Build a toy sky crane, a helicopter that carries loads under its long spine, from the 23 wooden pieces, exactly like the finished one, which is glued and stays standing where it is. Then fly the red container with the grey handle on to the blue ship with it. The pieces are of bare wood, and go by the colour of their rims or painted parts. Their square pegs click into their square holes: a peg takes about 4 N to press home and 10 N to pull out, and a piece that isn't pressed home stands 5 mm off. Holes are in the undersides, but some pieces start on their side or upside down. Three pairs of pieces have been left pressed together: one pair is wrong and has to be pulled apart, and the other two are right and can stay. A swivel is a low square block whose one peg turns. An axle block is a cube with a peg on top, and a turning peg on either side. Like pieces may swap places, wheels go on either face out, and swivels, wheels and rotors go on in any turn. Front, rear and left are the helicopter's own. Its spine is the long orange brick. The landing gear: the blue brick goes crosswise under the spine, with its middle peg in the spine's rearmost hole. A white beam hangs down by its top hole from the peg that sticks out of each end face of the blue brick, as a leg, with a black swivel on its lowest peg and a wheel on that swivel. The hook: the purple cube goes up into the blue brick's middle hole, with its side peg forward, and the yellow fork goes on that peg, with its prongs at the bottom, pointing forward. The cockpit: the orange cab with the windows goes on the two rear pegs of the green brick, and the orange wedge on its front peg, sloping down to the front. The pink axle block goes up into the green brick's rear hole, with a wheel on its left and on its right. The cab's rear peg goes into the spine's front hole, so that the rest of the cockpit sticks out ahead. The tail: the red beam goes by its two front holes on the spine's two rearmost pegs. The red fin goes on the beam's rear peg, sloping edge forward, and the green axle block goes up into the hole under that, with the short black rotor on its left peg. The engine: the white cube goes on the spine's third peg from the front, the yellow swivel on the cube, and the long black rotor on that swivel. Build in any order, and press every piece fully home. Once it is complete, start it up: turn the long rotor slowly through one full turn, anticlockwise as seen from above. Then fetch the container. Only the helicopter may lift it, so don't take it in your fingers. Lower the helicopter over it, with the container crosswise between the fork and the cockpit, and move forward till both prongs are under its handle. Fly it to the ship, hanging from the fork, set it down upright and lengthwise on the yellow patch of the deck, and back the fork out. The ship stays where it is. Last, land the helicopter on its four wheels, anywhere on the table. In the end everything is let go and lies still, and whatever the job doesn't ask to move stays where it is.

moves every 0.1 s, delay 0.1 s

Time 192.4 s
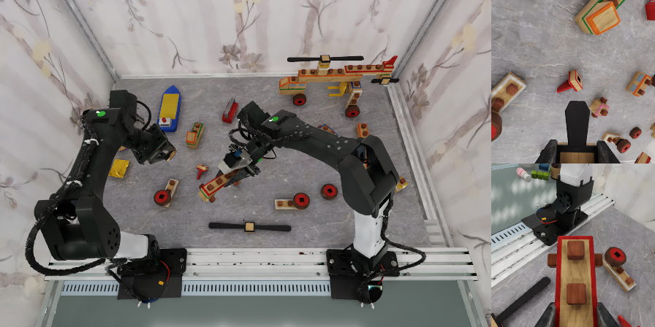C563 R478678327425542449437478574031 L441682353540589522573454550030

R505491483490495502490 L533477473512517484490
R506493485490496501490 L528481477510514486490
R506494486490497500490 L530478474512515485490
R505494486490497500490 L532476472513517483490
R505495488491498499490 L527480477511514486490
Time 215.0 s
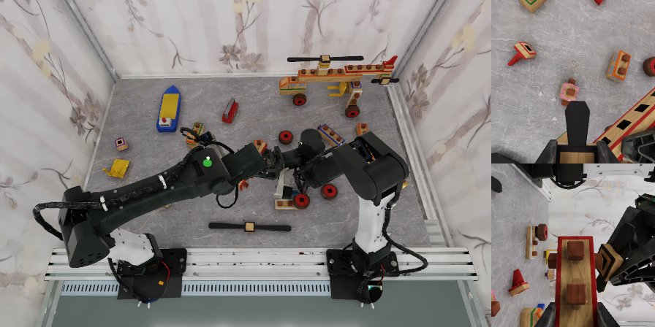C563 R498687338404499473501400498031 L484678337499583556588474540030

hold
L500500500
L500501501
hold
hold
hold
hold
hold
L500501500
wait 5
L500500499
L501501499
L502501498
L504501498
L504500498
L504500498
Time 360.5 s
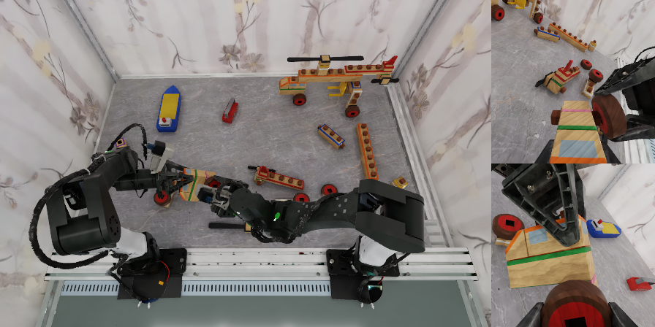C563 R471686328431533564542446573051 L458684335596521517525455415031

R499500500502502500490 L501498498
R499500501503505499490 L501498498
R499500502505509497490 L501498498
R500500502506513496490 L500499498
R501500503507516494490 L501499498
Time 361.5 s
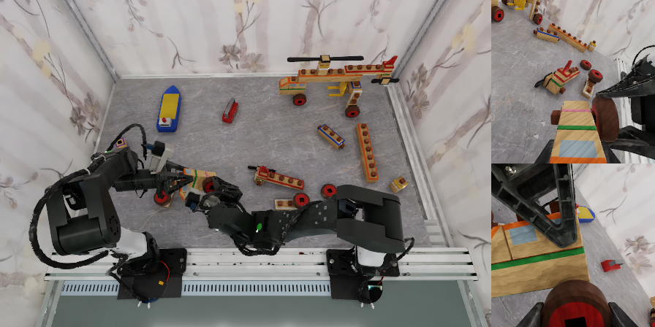C563 R470687329456529585551431551051 L458684335596521517525455414031

R510508512501506497490 L505496491492500496490
R510509511500505497490 L505495491493501497490
R509509511497503496490 L505495491493501497490
R509509510494501496490 L505496491493501497490
R509509510496505495490 L505496491493501497490
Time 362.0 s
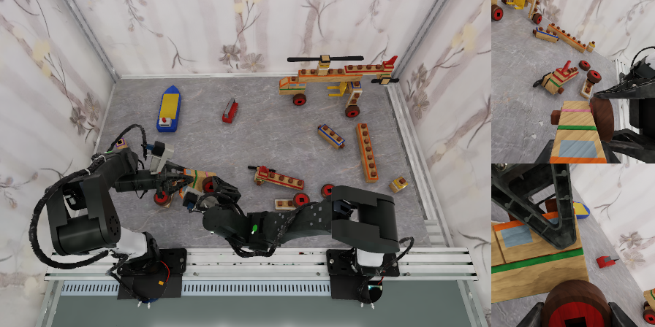C563 R470687329457530585552431550051 L458684334596520517525454415031

R509509510498508493490 L505495491492501497490
R509509511503508495490 L505495491492501497490
R509510510507506497490 L505496491492501497490
R509510510507501500490 L505496491492501497490
R509510510505496502490 L505496491492501497490
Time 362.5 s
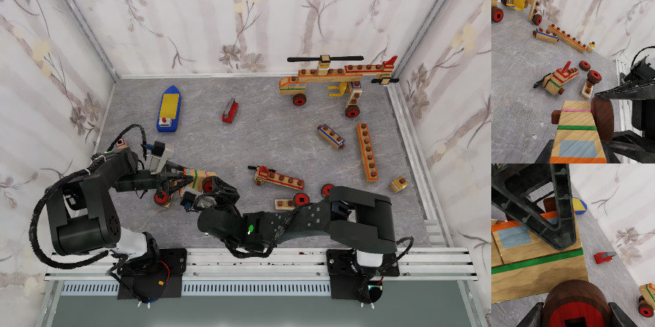C563 R470687329461528588553429546051 L458684334596520517525454415031

R509509511499495500490 L505496491492501497490
R509509511494495498490 L505496491492500497490
R509509510492500494490 L505496491491500497490
R509509509491504492490 L505496491491500497490
R509509509497507492490 L505496491492501497490
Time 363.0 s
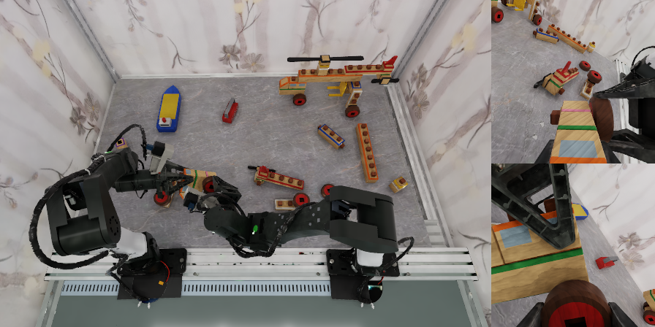C563 R470687329458530586553431550051 L458684335596520518525455414031

R509510509502509493490 L505496490492501497490
R510510509503504497490 L506496490492501497490
R509510509501500499490 L506496490492501497490
R508507506500498500490 L504497493493501498490
R506504503500498500490 L502498495495501499490
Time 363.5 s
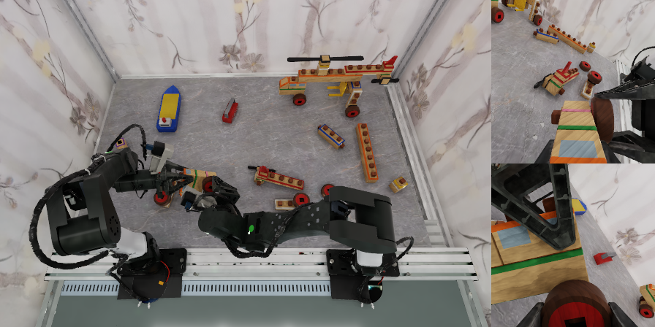C563 R470687329460529587553430547051 L458684334596520518525454415031

R505502501500498500490 L501499497496500499490
R503500499500497500490 L501500499497500500490
R503499498500497501490 L500500500498500500490
R502497496500496501490 L499501501499500501490
R501495494499496502490 L498502503501500502490
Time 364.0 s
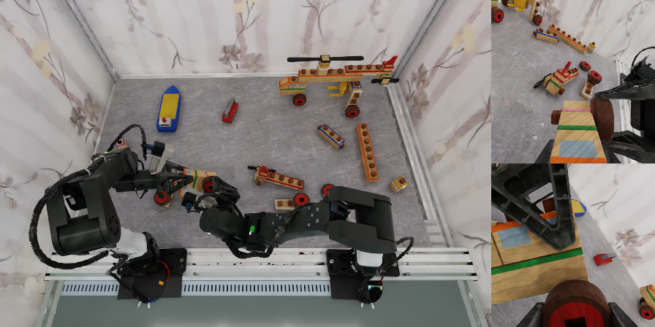C563 R470687329460528587553430547051 L458684334596520518525454415031

R500494493499496503490 L498502504
R500494494499496503490 L498502504
R501494495499497503490 L498502504
R501494496499497503490 L498502504
R501494496499497503490 L498502504
R501494495499496503490 L498502504
R501494496499497503490 L498502504
R501494496500497502490 L498501504
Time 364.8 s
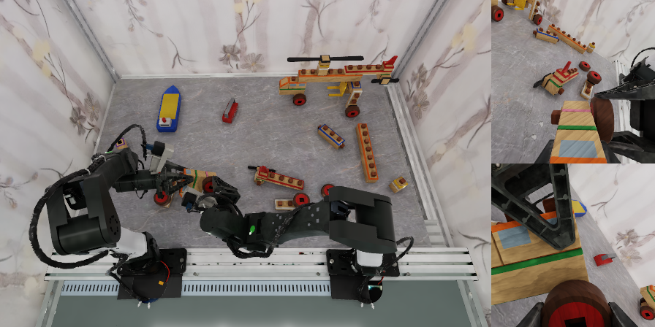C563 R470687329459529586553430548051 L458684334596520517525453416031

R501494496 L498501504503500502490
R500495497 L497501504503500502490
R500495497 L497502504503500502490
R500496498 L497502504504500502490
R500497498 L497502504505500502490
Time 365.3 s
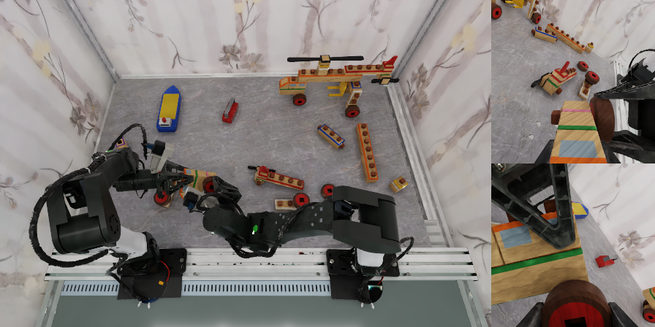C563 R470687329457529586553431549051 L458683334597520517524451416031

R500497498 L497503504505500503490
R500497498 L497502503504500502490
R500497498 L498502503504500502490
R500497498 L499502503504500502490
R500497498 L499502503504500502490
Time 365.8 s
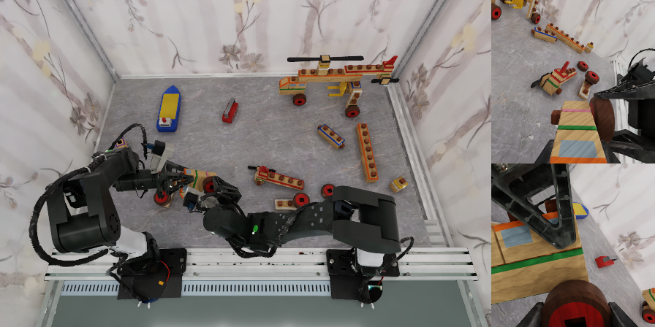C563 R470687329457529586553431549051 L458683334597520516524452416031

R500497498 L499502503503500502490
R499497498 L499502502503500502490
R499497498 L498502502
R499497498 L499502501
R499497498 L498502501
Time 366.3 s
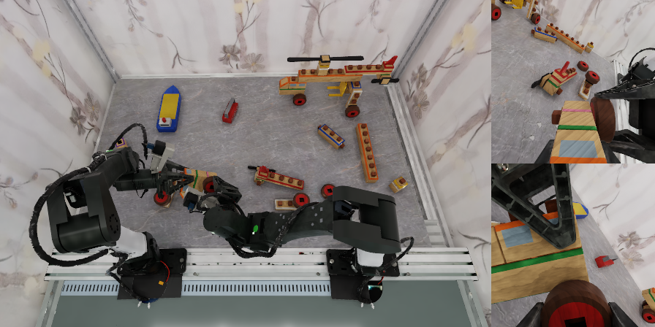C563 R470687329457528586553431549051 L458683334597520516524452415031

R499497498 L498502501
R499497498 L499502501
R499497498 L499502501
R499498498 L498502501
R499498498 L498502501
R499498498 L498503501
R499498498 L498503501
R499499499 L499501501501500501490
R500500500 L500500500500500500490
R500500500500500500519
R500500500500500500519
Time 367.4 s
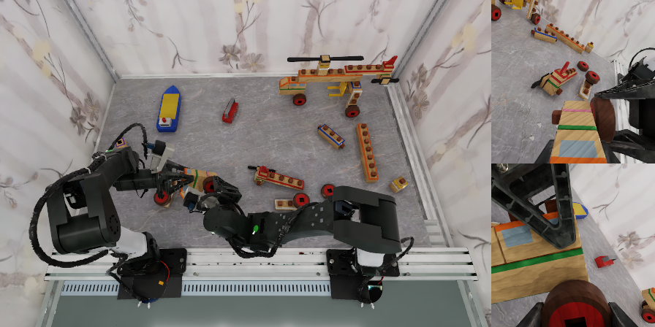C563 R470686329457528586553431549052 L458683334597520516524453415031

R500501500500500500517
R505508510500503497500 L500499496495500498490
R510517519500506493500 L501499493493500498490
R510519517500505493500 L501499493493500498490
R508519513500504493500 L502499493494500498490
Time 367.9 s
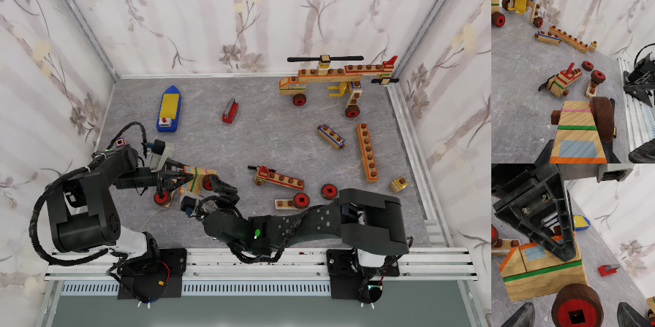C563 R468682325452525584555434551069 L458684336596520517525458413031

R505518506500502493500 L502499495495500498490
R509512491500501494500 L501500496496500499490
R515502478500501496500 L501500497
R513487472500501498509 L495500501499496499490
R509472470499502500509 L488500503499493500490
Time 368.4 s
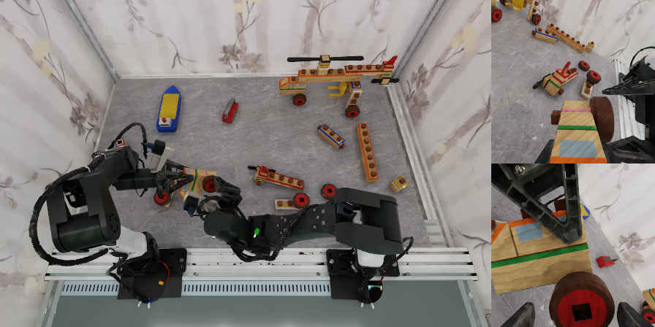C563 R471687323456530585549429551073 L458683335597520517524454415031

R514468496497505501505 L483500505500490500490
R520471519495507500500 L482499504500490500490
R525479531494508498500 L485499502500491500490
R529487535492507497500 L488500502500493500490
R528490530491505497500 L491500501500495500490
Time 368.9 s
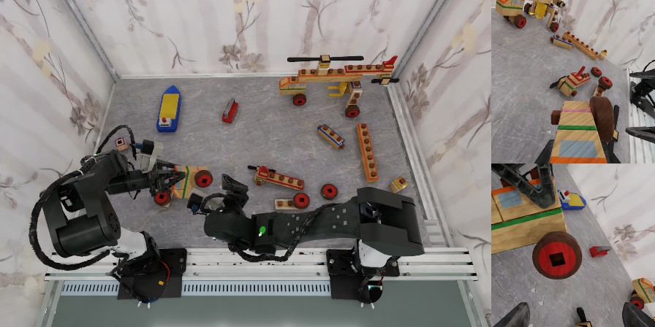C563 R477682327463535586549429550077 L451683337594520529535453419031

R528491528490504498500 L491500501500495500490
R519490517492502500500 L494500500500497500490
R521491516492502500500 L497501500
R524491517491503500500
R530489520490504501500
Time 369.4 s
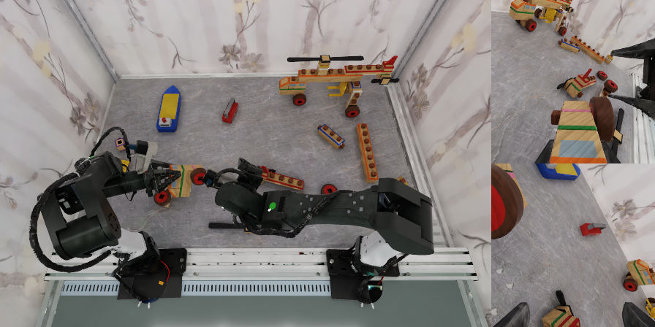C563 R488683338473546585548430553077 L448683338592520534539453421031

R523488515492503502500
R524489512491503502500
R527491510490503502500
R534491513489504502500
R526489510492504503500
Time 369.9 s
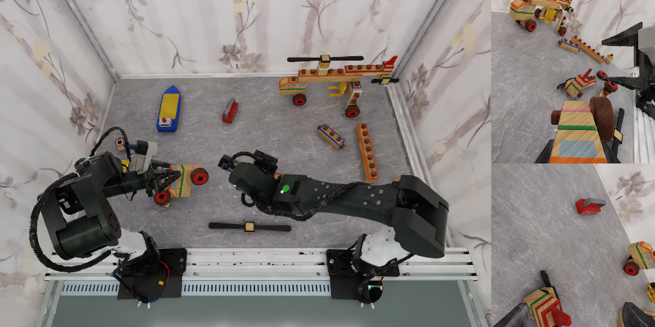C563 R502683347482557580549435558077 L448683338592520534539453420031

R527491506491504503500
R529494503489504502500
R537494505488505502500
R529491504491505503500
R527494499491504504500
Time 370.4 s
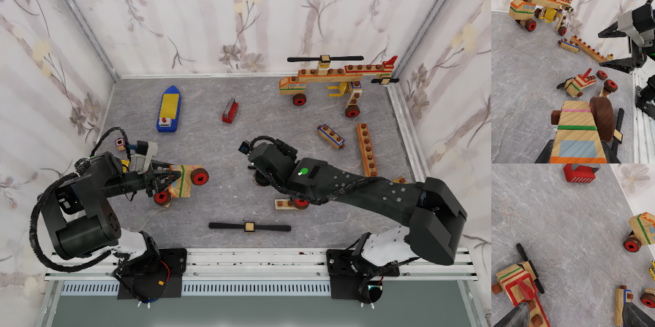C563 R517683352491567574554441560077 L448683338592520533539453421031

R529500496489505504500
R537503497487507504500
R530502497490506504500
R529509491489505504500
R530516487488505504500
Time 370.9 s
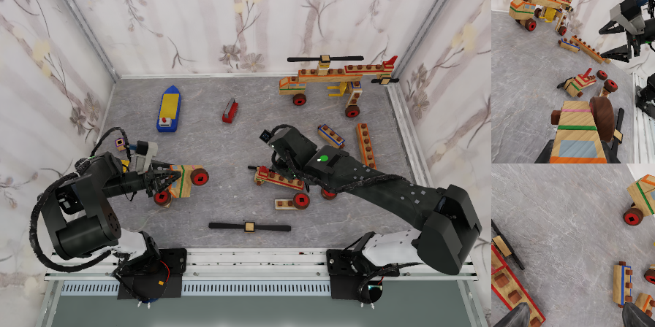C563 R528684353495574567560449561077 L448683338592520533539453421031

R537521486486507504500
R528514488489506504500
R525514485489506505500
R527515482488506506500
R531518480486507506500
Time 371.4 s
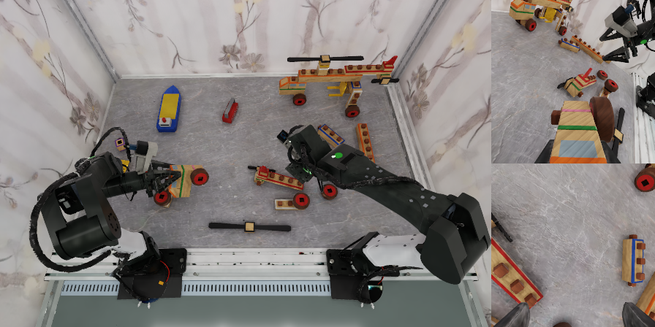C563 R541691350498583556568460561077 L448683338592520533539454420031

R535519478485510507500
R532520474484510508500
R526518474486508508500
R524518470485509510500
R521517468486509511500
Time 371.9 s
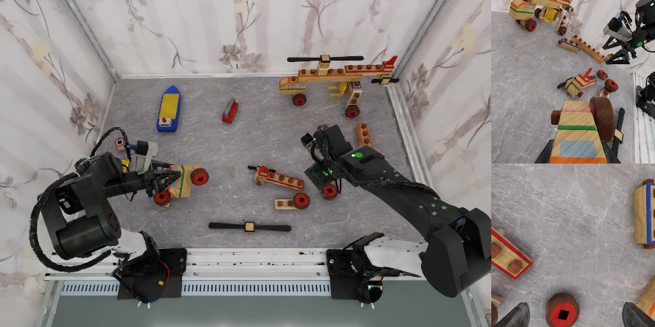C563 R555697345501590543579473556077 L448683338592520533539454420031

R517515470487508510500
R514513471488508509500
R509512473489507509500
R508512473489507509500
R506510476490506508500
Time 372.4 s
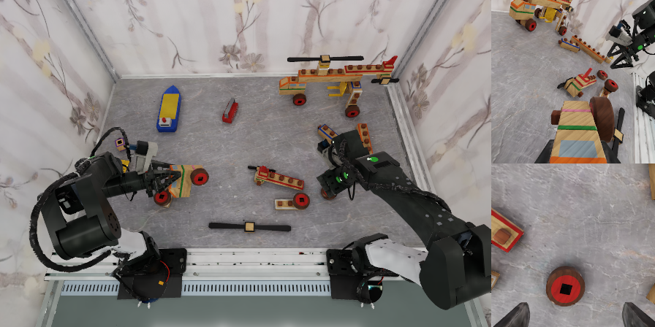C563 R564703337497595532588487547077 L448683338592520533539454420031

R502507481493504507500
R498508485494502506500
R497510488495501505500
R497511490496501504500
R497512491496501504500
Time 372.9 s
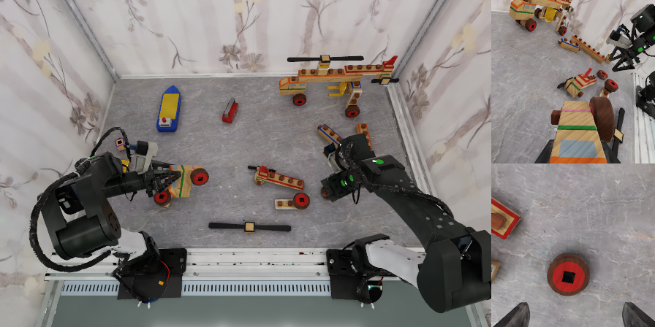C563 R565705334494596527590493544077 L448683338592520533539454420031

R497512493497501504500
R497512495497501504500
R496509495498501504500
R496506496498501503500
R496504495498501503500
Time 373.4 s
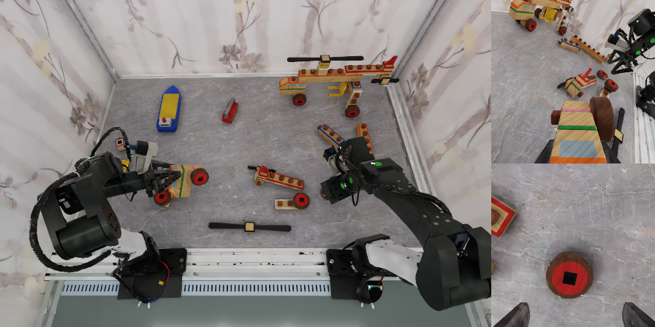C563 R566708333493596526590495543077 L448683338592520533539454420031

R496503495498500503500
R497503495498500503500
R496503494498500503500
R497503495498500502500
R498502496
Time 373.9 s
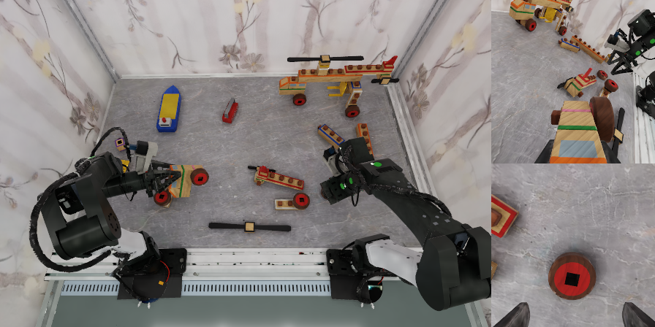C563 R565709333492596525590497542077 L448683338592520533539454420031

R499500498
hold
hold
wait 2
R499509502
R499516504
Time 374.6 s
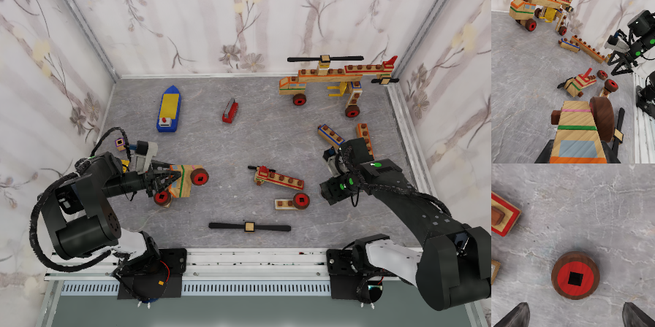C563 R565709333491597525591498542077 L448683338592520533539454420031

R498516506
R498515509
R497512511
R497512511
R497510509
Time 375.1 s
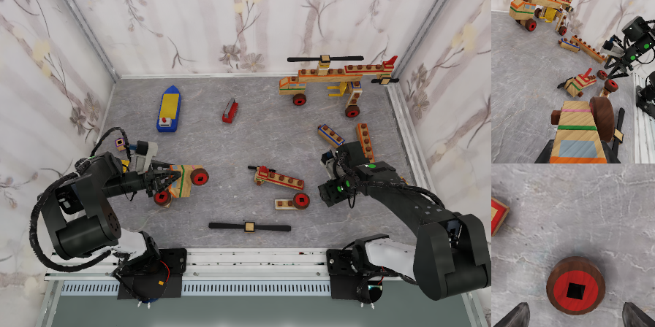C563 R565715333492597523591498542077 L448683338592520533539454420031

R497508509
R497508508
R497509507
R497509506
R497508506
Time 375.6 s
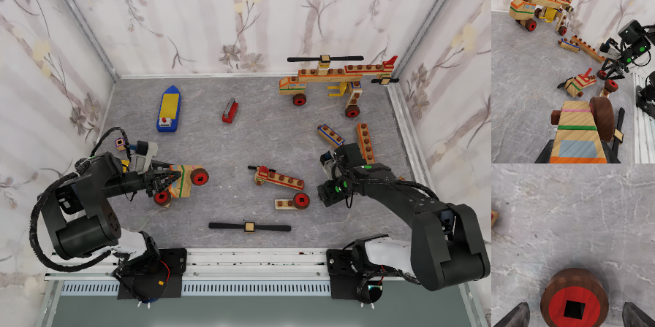C563 R564719334491597523591498541077 L448683338592520533539454420031

R497505506
R498503505
R498501504
R498501503
R498501503
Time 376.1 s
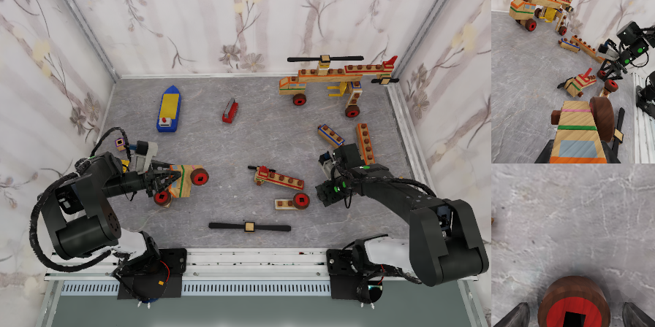C563 R564720335491597524591498541077 L448683338592520533539454420031

R499501502
R499501502
hold
hold
hold
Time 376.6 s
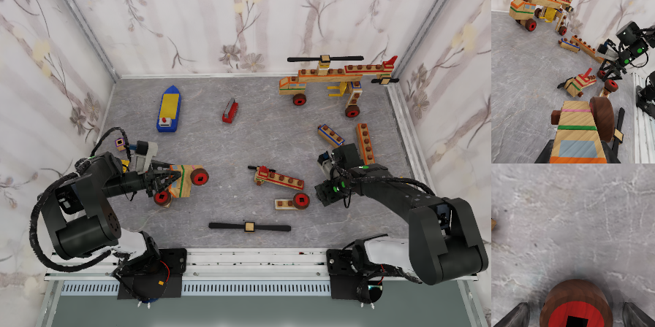C563 R563720335491597524591498542077 L448683338592520533539454420031

hold
hold
R501500500500500500460 L501496502501503504490
R500500499500500501460 L502493506502507508490
R500500499500500501460 L503485510504511513490
R500500499500500501460 L505480512505515517490
